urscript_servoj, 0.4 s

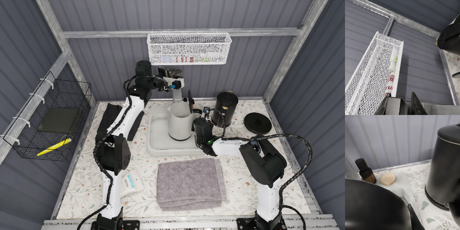R joints 35 115 64 29 40 19, 492 -101 125, 95 -13 -28, -16 -98 -8, 15. L joints -16 125 124 -4 45 73, 551 22 369, 48 -87 -7, -34 -11 -93, 29. Camera -124 64 888, 64 -1 -77, -2 -100 -1
servoj([0.6038, 2.0111, 1.1222, 0.5105, 0.7020, 0.3311]) # right
rq_move(215) # right
servoj([-0.2811, 2.1796, 2.1586, -0.0749, 0.7884, 1.2731]) # left
rq_move(177) # left

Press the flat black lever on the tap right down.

rq_move(255) # right
servoj([-0.2793, 2.1118, 2.0109, -0.1431, 0.8311, 1.4753]) # left
rq_move(178) # left
